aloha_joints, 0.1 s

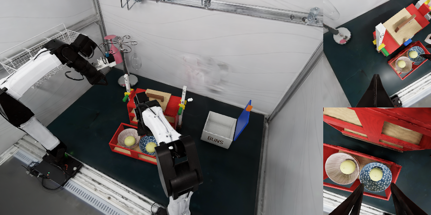R joints 47 97 80 -57 7 20, 266 -46 140, 27 11 -96, 45 -89 2, 61. L joints -10 86 99 -76 10 17, 327 223 291, 43 -25 -87, -49 -87 1, 0. Camera -134 -299 817, 61 30 -73, 44 -90 0
[-0.168, 1.497, 1.723, -1.319, 0.167, 0.296, 0.00, 0.814, 1.697, 1.392, -0.996, 0.116, 0.347, 0.66]

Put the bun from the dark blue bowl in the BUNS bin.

[-0.166, 1.504, 1.730, -1.317, 0.162, 0.293, 0.00, 0.814, 1.747, 1.388, -1.045, 0.065, 0.333, 0.67]
